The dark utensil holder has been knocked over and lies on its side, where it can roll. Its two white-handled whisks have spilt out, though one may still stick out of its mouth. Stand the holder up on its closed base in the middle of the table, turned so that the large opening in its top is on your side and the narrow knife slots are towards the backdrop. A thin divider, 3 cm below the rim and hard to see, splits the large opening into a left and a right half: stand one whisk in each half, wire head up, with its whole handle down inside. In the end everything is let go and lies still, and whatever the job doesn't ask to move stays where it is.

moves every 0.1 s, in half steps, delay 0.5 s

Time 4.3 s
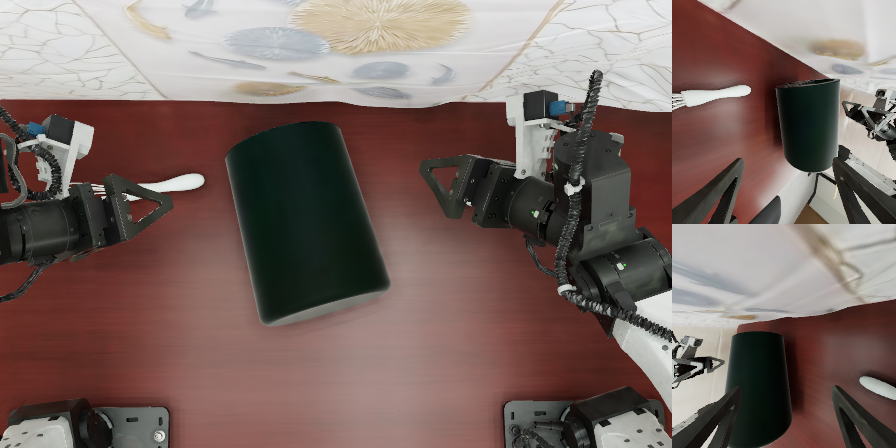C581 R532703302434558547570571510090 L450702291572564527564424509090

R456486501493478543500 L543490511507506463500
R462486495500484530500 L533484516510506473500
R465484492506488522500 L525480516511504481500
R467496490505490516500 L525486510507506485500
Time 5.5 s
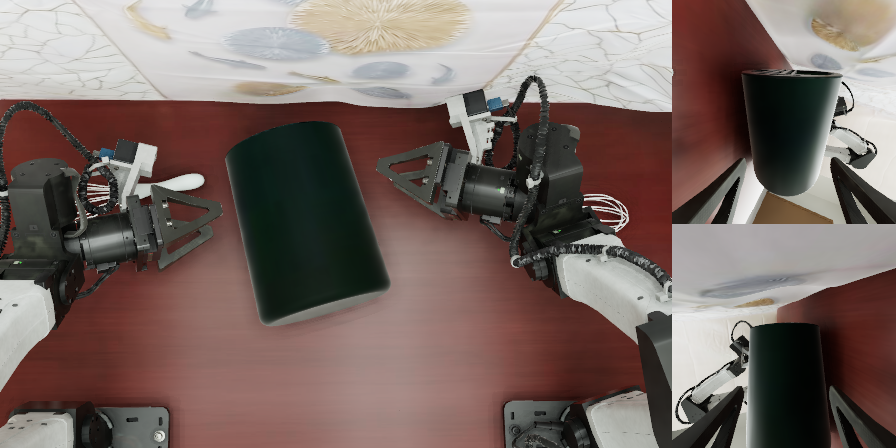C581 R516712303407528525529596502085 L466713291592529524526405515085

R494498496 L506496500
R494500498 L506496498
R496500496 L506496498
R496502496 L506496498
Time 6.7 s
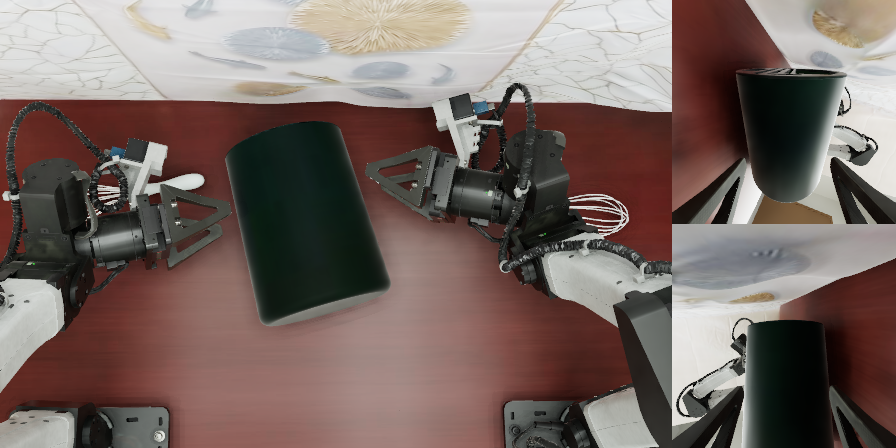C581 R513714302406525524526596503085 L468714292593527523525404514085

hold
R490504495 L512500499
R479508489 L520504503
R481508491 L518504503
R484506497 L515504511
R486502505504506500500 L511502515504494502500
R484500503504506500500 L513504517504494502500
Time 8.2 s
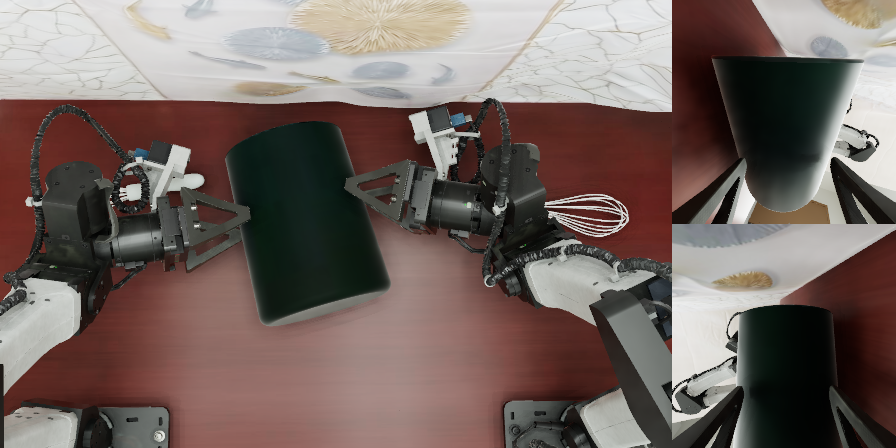C581 R507716298405525521526597503085 L475714290595525518522403514085

R494498504 L501502516506494504500
R494498502 L501500516506494504500
R494500502 L501500516506494504500
R496500502 L501500514506494504500
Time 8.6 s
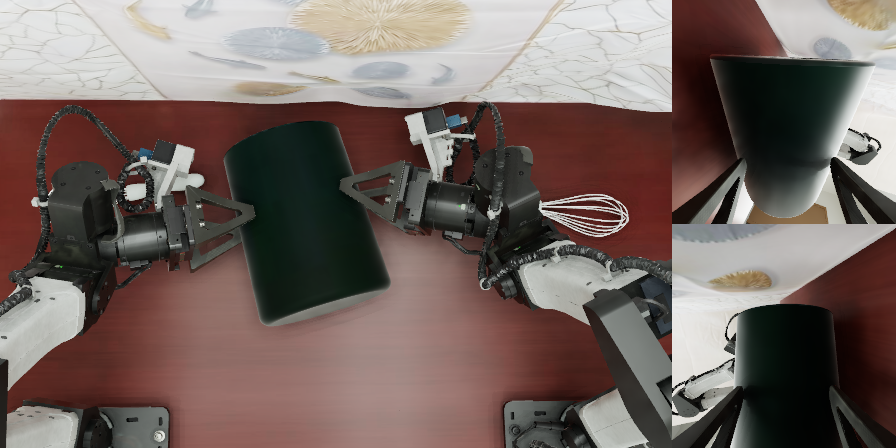C581 R506716298406525522526597503085 L475715291595525519523404516085

R496500500 L501500512506496504500
R496500498 L501500510504496504500
R496500496 L499500508
R496500496 L500500506
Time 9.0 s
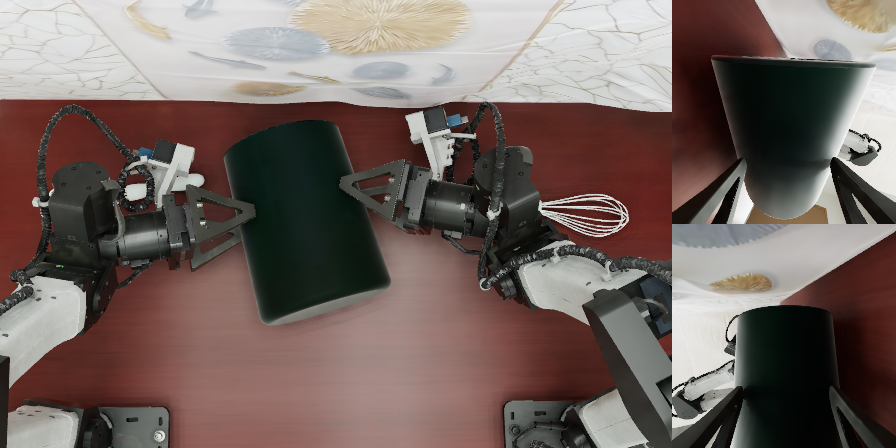C581 R506716299406525524526597503085 L476715291595525520523404516085

R496500496 L500500506
R496500496 L500500506
R496500496 L500500506
R496500496 L500500506
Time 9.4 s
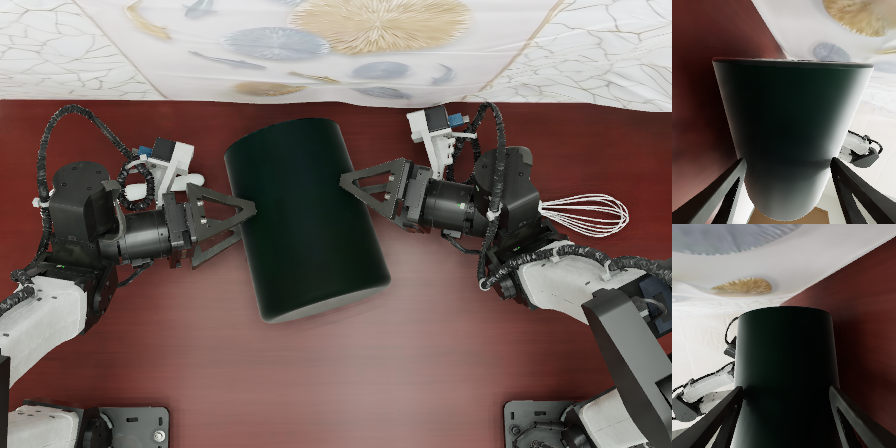C581 R506716300406525525526596503085 L476715292594526521523404515085

R496500496 L500500504
R496500496 L500500504
R496500496 L500500504
R496500496 L500500506
R496500496 L500500504
R492498495 L502498506
R490498495 L506498506
R489494493502494500500 L507494508506500502500
R489490491506492502500 L508488505510500503500
R491478487512486503500 L510478501518504505500
R493468484518482505500 L512468501525506506500
R497456480527478506500 L516458499535510510500
R502446474535476508500 L518448499541514509500
R508436469539474507500 L524440498547522507500
R514428465543476509500 L526432498548526505500
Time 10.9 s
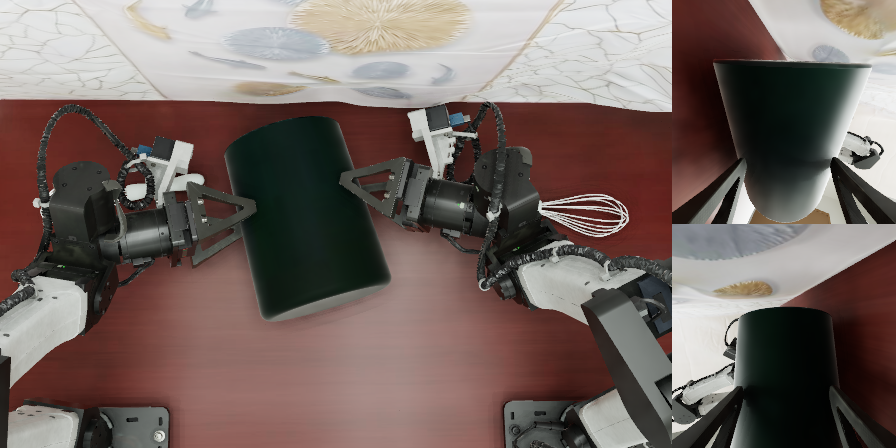C581 R506716300407525526526596503085 L476715292594526522524404514085

R510434467535478510500 L522438498540524501500
R504446470527480508500 L518446497532518500500
R498454474519480509500 L512454497524514496500
R498456474517482509500 L512458497522514494500
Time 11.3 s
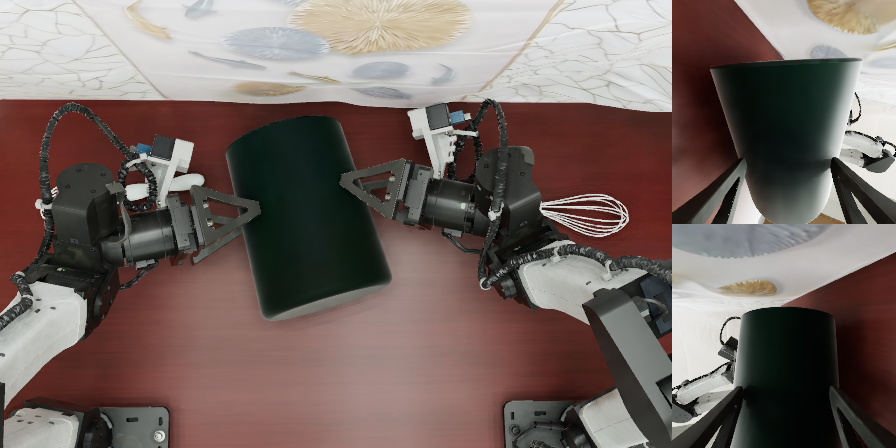C581 R506715300406524526527596510085 L476714292592530525530405507085

R498458476517482509500 L512458497522514494500
R498458476517482509500 L512458499522514494500
R496460476513484509500 L512458497520512495500
R494464478511484509500 L510464497516512495500
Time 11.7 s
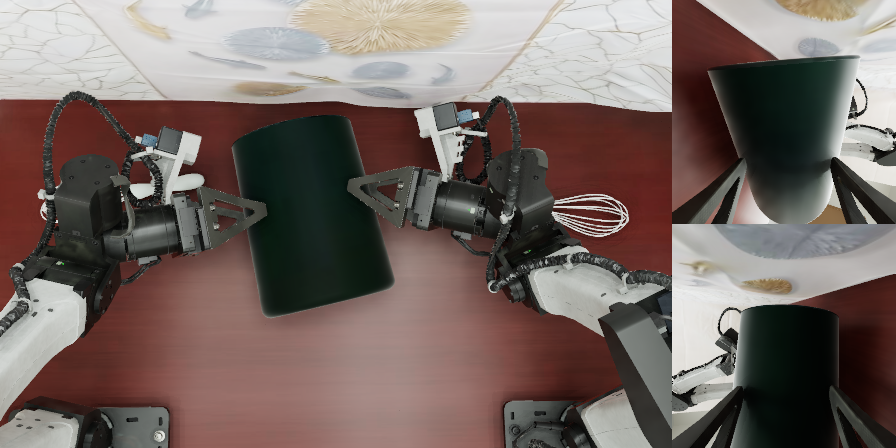C581 R508712299406522526527594520085 L478711293592531523533406495085

R493474480505486508500 L508472495510510493500
R491484481500486506500 L508480493504508494500
R491488483498488504500 L508484493502506494500
R489490483498490504500 L508484493500506494500
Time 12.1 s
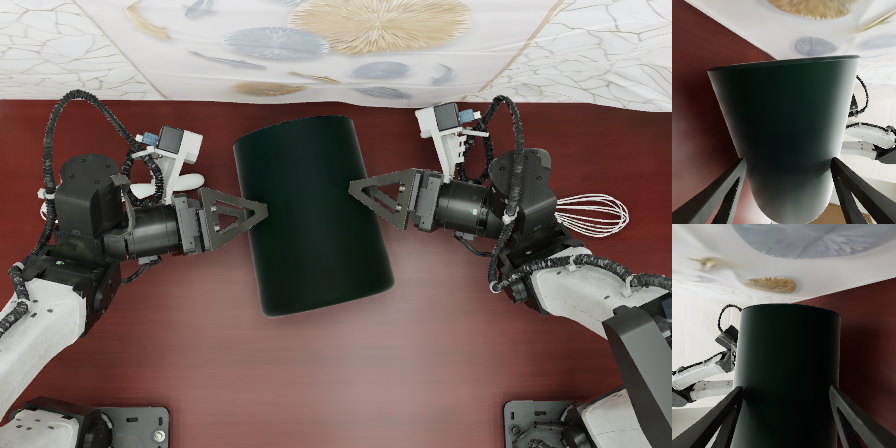C581 R508711299405521525527593524085 L478710293592531523534406491085

R489490483498490504500 L508484493500506494500
R489490485498490504500 L508486493500506494500
R489490483498490504500 L508486493500506494500
R489492483498490504500 L508486493500506494500
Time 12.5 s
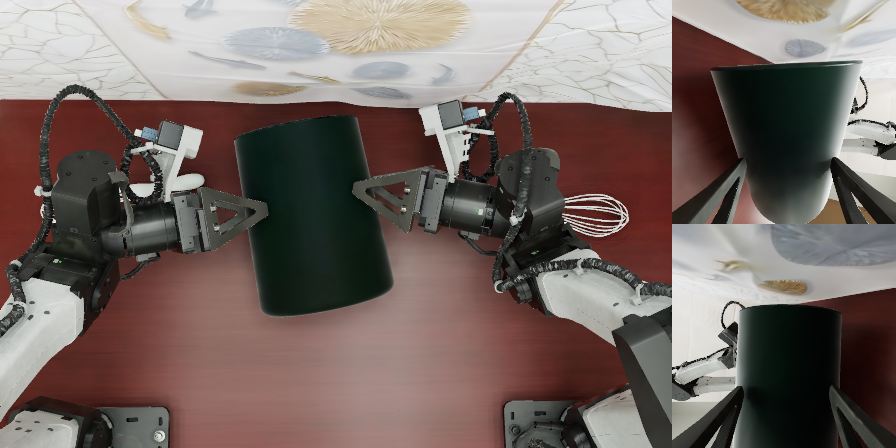C581 R509708299405518524525593528085 L479708293593530523534407486085

R489490483498490504500 L508486493500506494500
R489492483498490504500 L508486493500506494500
R489490483498490504500 L508486493500506494500
R489490483498490504500 L508486493500506494500
R496480476506488504500 L516474493510512495500
R504468470516488503500 L524462492520520499500
R511460463524488502500 L531456492530526500500
R513462461528488500500 L535456489534530502500
R511470457528488496500 L537464485534530502500
R511476457528486494500 L537470481530532502500
R509480457527488490500 L539474481530534500500
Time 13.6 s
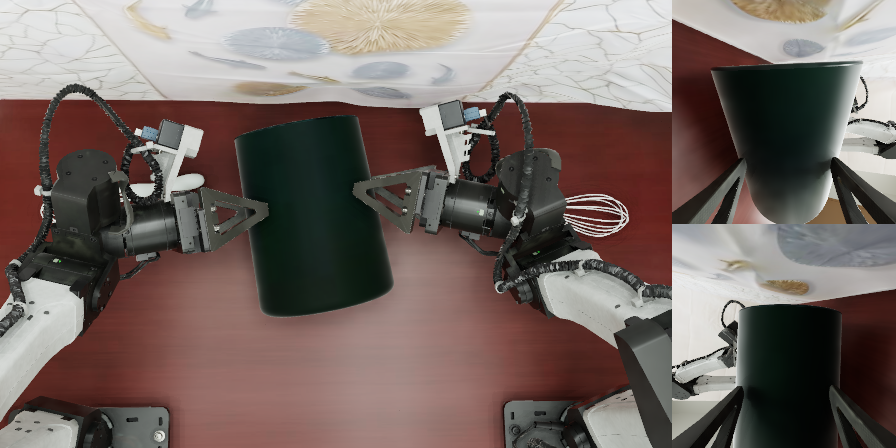C581 R510707298405518524525592530085 L479707293593530522534407483085

R509480459527488488500 L539476481528536500500
R509486459525488486500 L539484479526536500500
R507490463523488486500 L536494475522536500500
R502494472519488489500 L530504472512530499500
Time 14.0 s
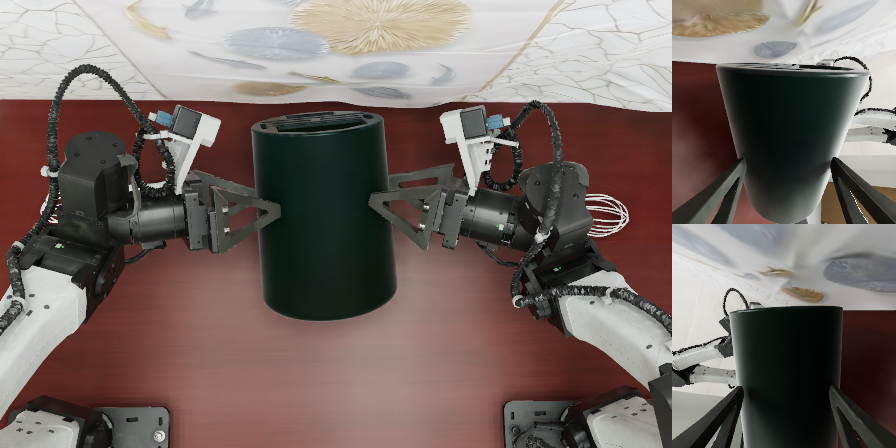C581 R514701295405515528527585544085 L483701294594529517534414461085

R500494478519490489500 L528508470508528499500
R501490482521490488500 L528510470506528500500
R501488484523492488500 L528508472504526500500
R501488486527490486500 L528510474508526499500
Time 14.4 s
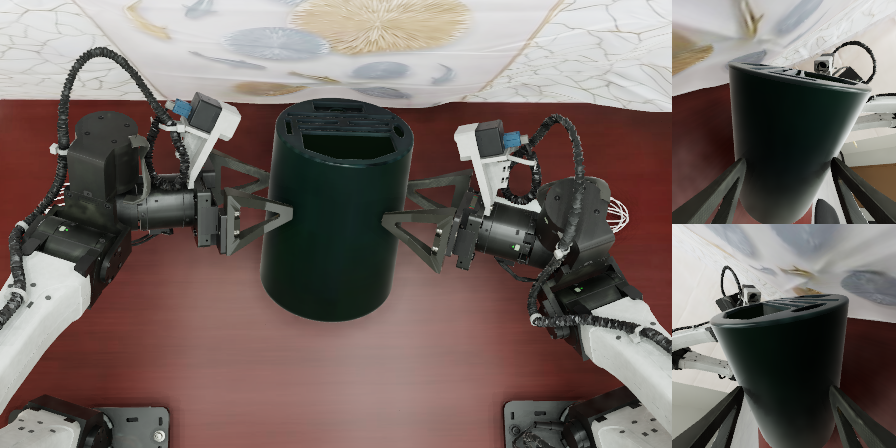C581 R518698291406518529532576557085 L487695295595529512530426440086

R501486488531490484500 L526512472512526499500
R499486492535488481500 L524514474516526499500
R496484496537486479500 L520516474518524501500
R492480503531488486500 L516516477510518499500
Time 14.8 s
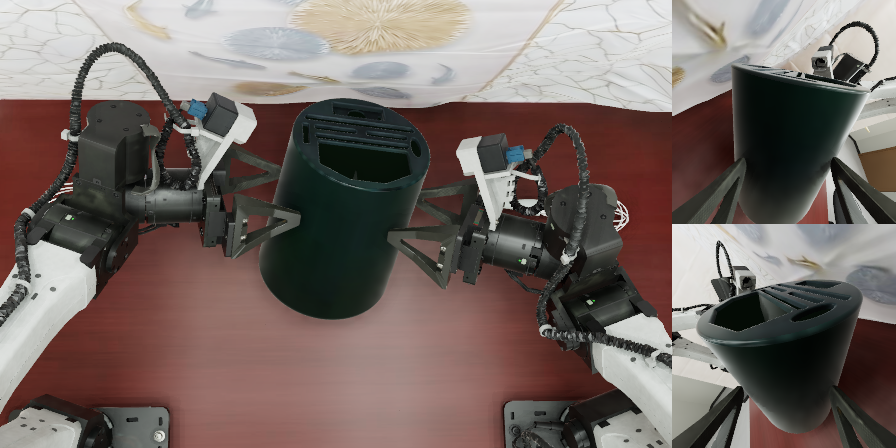C581 R520699288407523529536569562086 L490694295595530508526436428086

R491478509524492492500 L514518477500514500500
R489474513518494497500 L513518479492512501500
R489472515516496499500 L513518479488510499500
R489472515514498499500 L513518479486510499500
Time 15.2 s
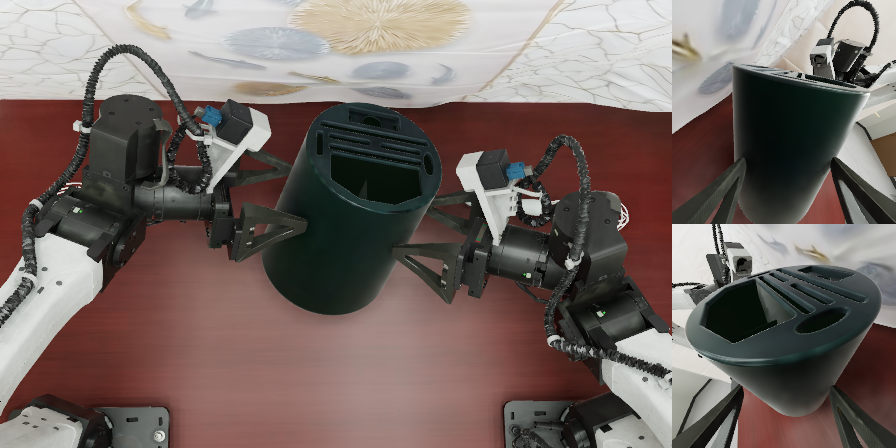C581 R521700285408528528540559570086 L492694294595531504521447418086

R489470515512498501500 L511518479484508499500
R489470515512498501500 L511518479484508499500
R489470517512498501500 L511518479484508499500
R489470517512498501500 L511518479484508499500
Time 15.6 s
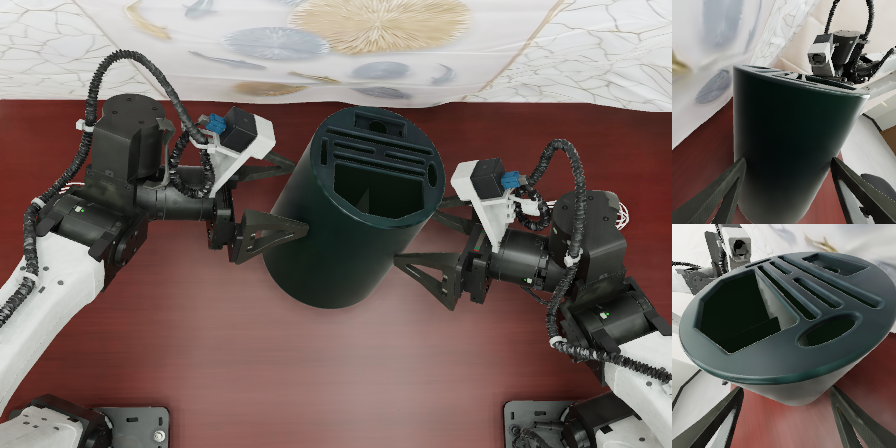C581 R522701284409531527540553575086 L492693293595531503518454413086

R489470517512498501500 L511518479484508499500
R489470517512498501500 L511518479484508499500
R489470517512498501500 L511518479484508499500
R489470517512498501500 L511518479484508499500
R486470507516498499500 L510518471488508499500
R486468499520498495500 L507516463494508500500
R485468485525496490500 L504518450500508500500
R484468473529494488500 L499520436506506500500
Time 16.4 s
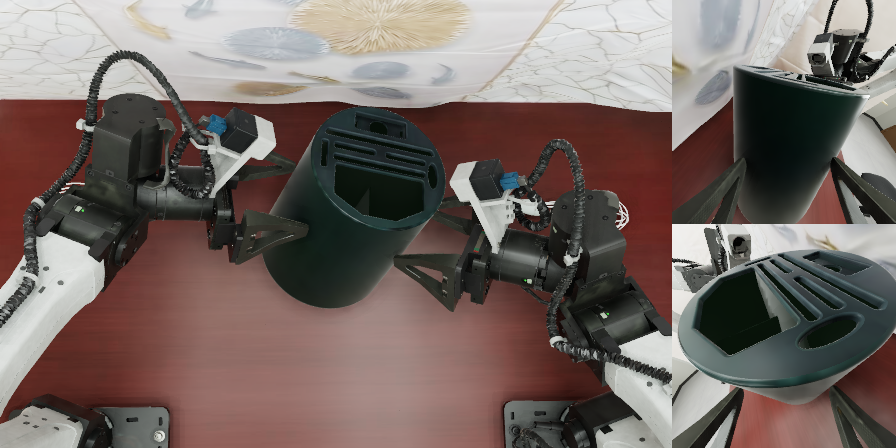C581 R522701284409532527540552575086 L492693293595531503518455413086

R483472465535492485500 L497524428512504501500
R483478461539492485500 L497526430518502501500
R485488457541490483500 L499532434522502500500
R485494457539490483500 L500532442522500500500
R486490475531492490500 L501524462518500499500
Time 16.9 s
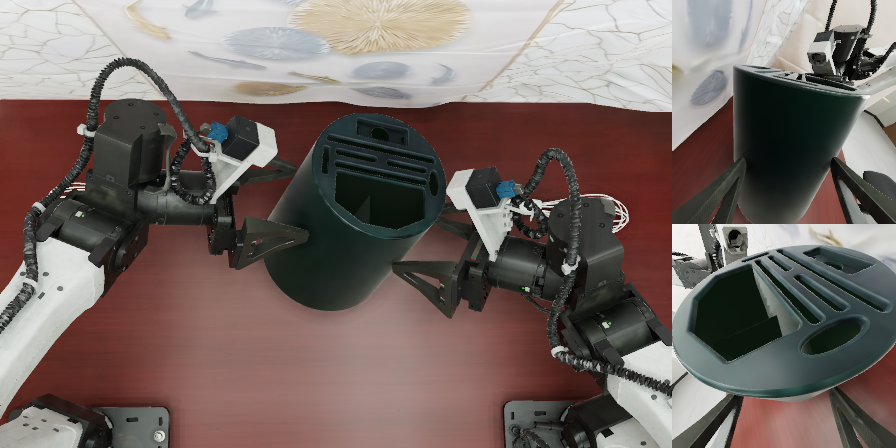C581 R522701281411536528543548576086 L492694291595532503517458411086

R485488485530492494500 L502520474516498499500
R485488491526492496500 L503520480512498499500
R483486489526492498500 L502524478510498499500
R485486493522492498500 L503522482506498498500
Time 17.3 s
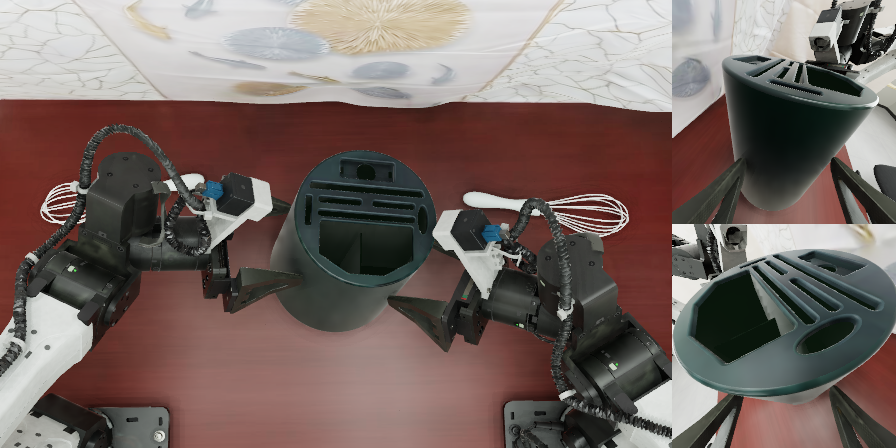C581 R521702273414542530545534583086 L491697280594533505516467407086

R484488495518492501500 L503524486
R484490497516492503500 L503526488502498498500
R484492497514492503500 L503524490
R484496499512492505500 L503528490
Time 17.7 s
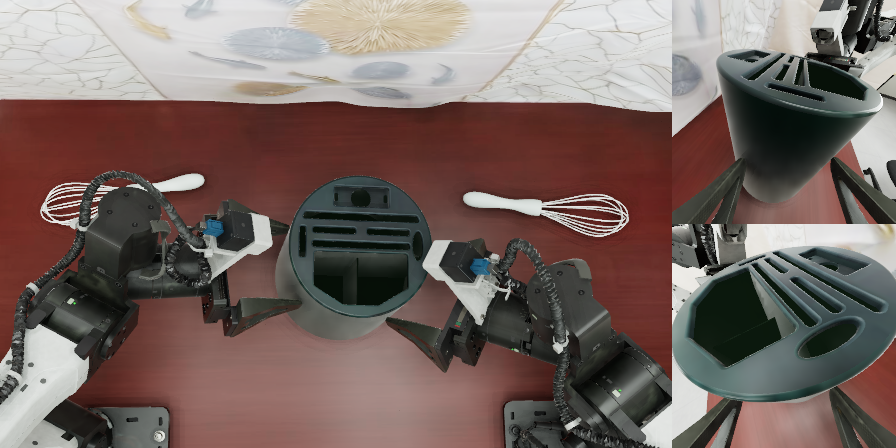C581 R521704269416545532545523586086 L490699275594533508517475405086

R484502499510494505500 L503528492
R484500499508494505500 L504526494
R484500499504494504500 L504520496
R484500499502494504500 L504518496
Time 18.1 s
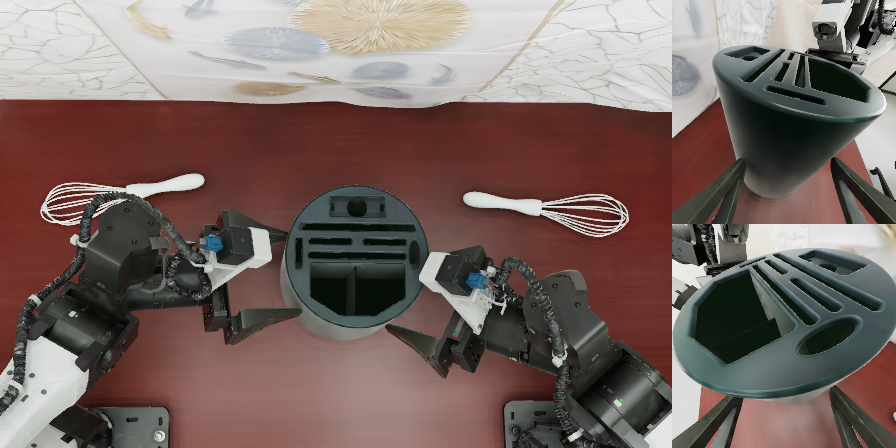C581 R521704268418545534545517587086 L490701273594533509517479404086

R484498499502494504500 L504518496
R484496499504494504500 L504518496
R484496499504494504500 L506518496
R484498499502494504500 L504518496
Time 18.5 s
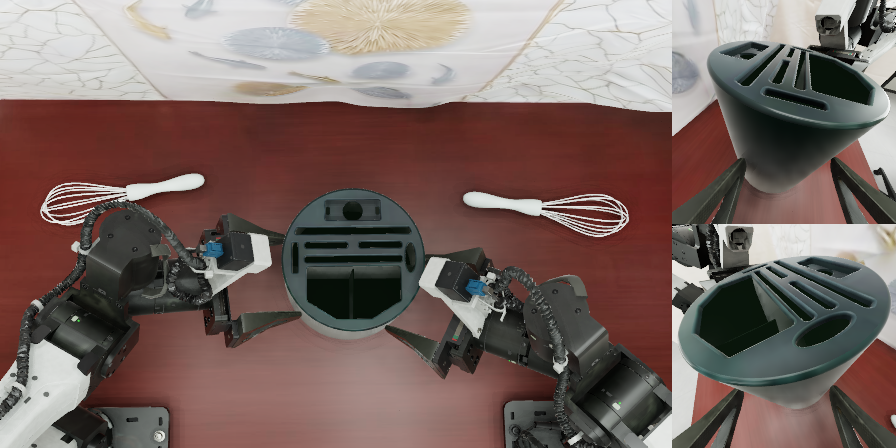C581 R521705268417544535545514588086 L490703272594532510517480404086

R486498499502494504500 L504518496
R484498499502494504500 L506518496
R484496499502494504500 L506518496
R484498499502494504500 L504518496
R486496499504494504500 L504518496
R486496499504494504500 L506518496
R484496499502494504500 L504518496
R484500499502494504500 L504518496
R506496496502498502500 L490506497498500500500
R528492494500500500500 L474494498
R554492492494506500500 L446492500494496500500
R578496500488516497500 L420494504486488501500
R577520511479522487500 L422514504478486506500
R570538519465532484500 L432540501461478509500
R562544524453538485500 L440552504446472508500
R565544534447548488500 L437554515440462506500
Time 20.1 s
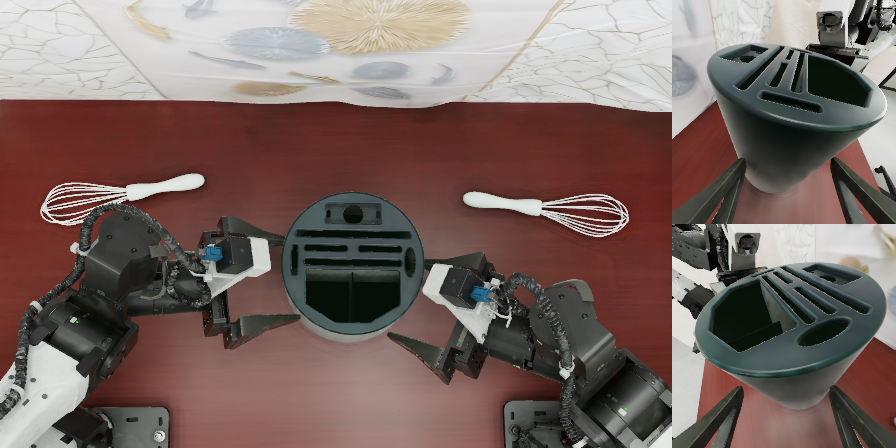C581 R522702265414540532541514590086 L489701272595531509515483403085

R569536539445556490500 L437552521436456505500
R567538539441558492500 L439550520432454503500
R569542539439560492500 L439548522430452503500
R569546537437562492500 L438548524430448503500
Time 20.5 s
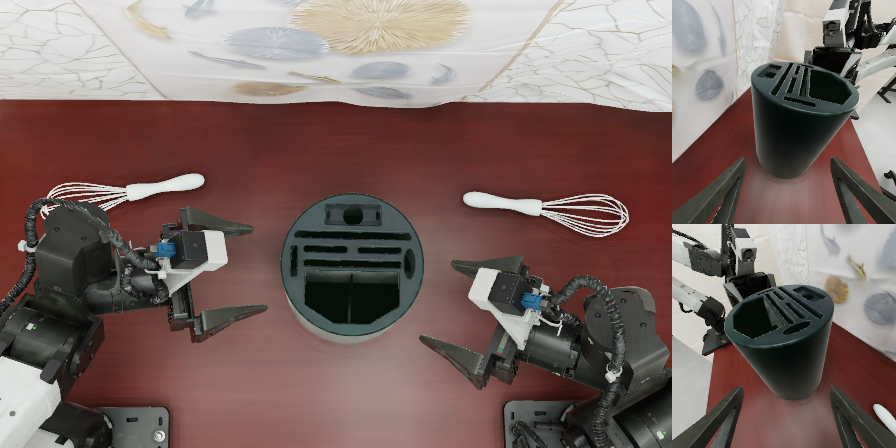C581 R530698265414536535543517589085 L480697274594529515520484403085

R571546537437562492500 L438548526430446503500
R573544537437564492500 L436552527430444503500
R577546539439568492500 L434552527430442503500
R579548535439568492500 L434552525430442501500
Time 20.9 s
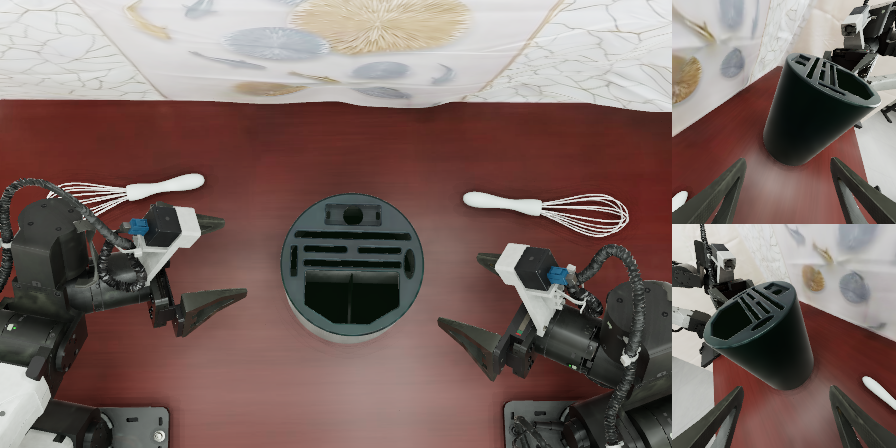C581 R536698269419541543556531577085 L473699278591533524534469411085

R583550534439570490500 L433552523430442501500
R585550534439570490500 L431554521428442501500
R584552532439570490500 L431556521428442501500
R584552528439570490500 L431558517426440499500
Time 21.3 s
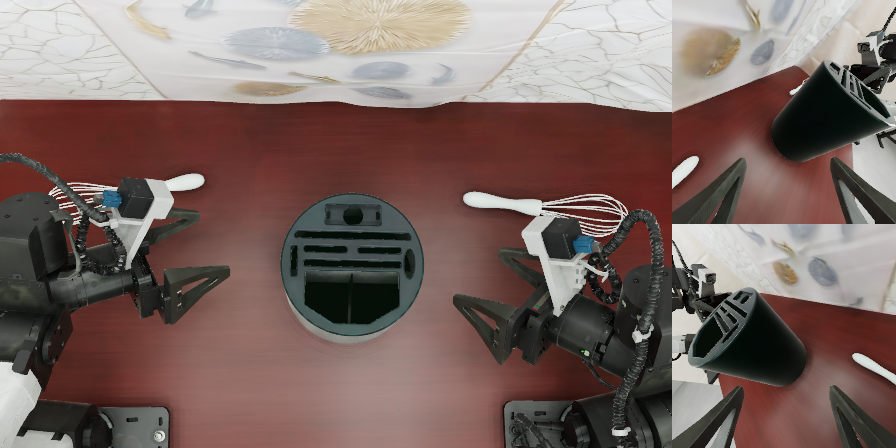C581 R541698272426547547567547558085 L467700283587538533549452427085

R586552524439570490500 L431560513428440499500
R586552522439570490500 L430560509428438499500
R587552518439570490500 L430560509428438499500
R585552514439570490500 L430560505428438499500
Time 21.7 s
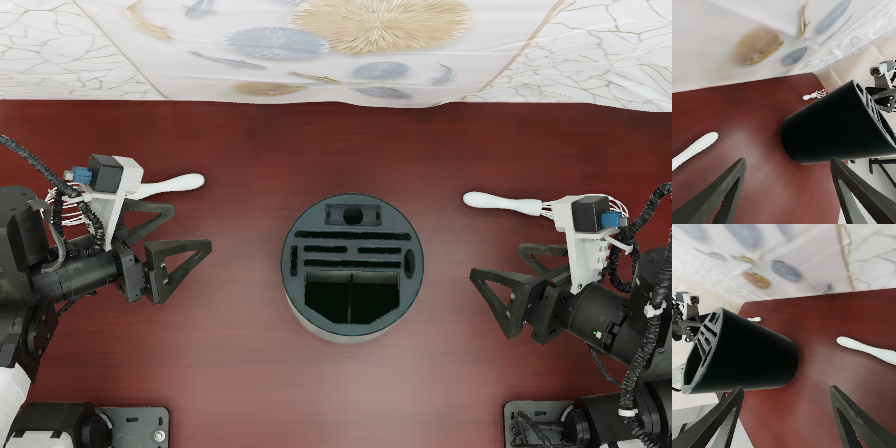C581 R546699276434554551574559533085 L460700288580544541560440448085

R585552510439570488500 L428560503430438497500
R585552508439570488500 L428560499430438497500
R586552504439570488500 L427560495430436497500
R586552502439570488500 L427558493432436499500
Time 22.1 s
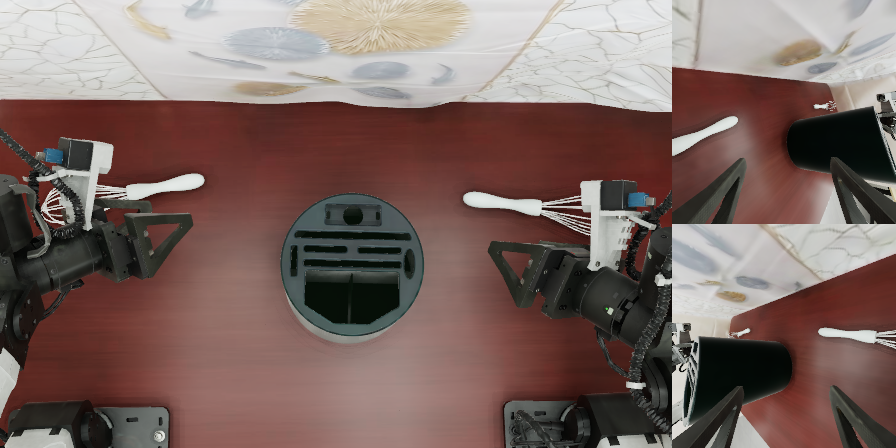C581 R552701280442562553575565505085 L454702292571552547568431474085

R586550496439570490500 L427558489432436499500
R584550494439568490500 L427560485432436499500
R585546490439568488500 L428560481432436497500
R583548488437568488500 L428560477432434497500
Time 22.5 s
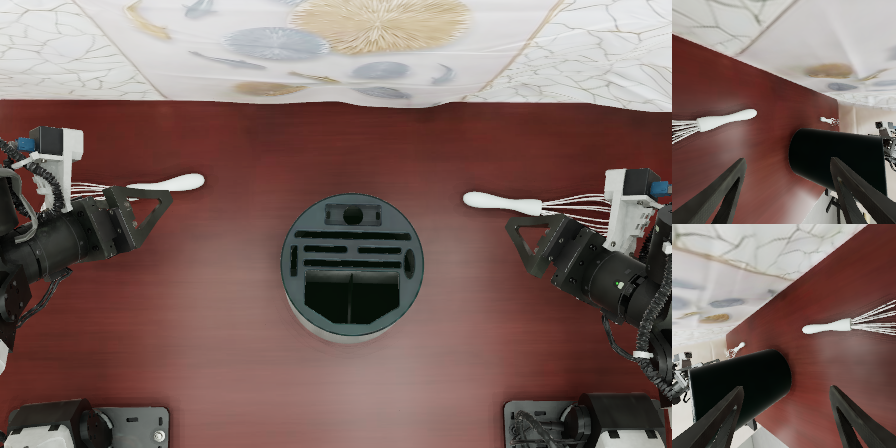C581 R556702283450571551571566477085 L447703296562561549569427502085

R583548486435568489500 L428560475432434497500
R585548482435568489500 L428560473432434499500
R585546480435566489500 L428560471432434499500
R587546478435566489500 L429558467434434499500
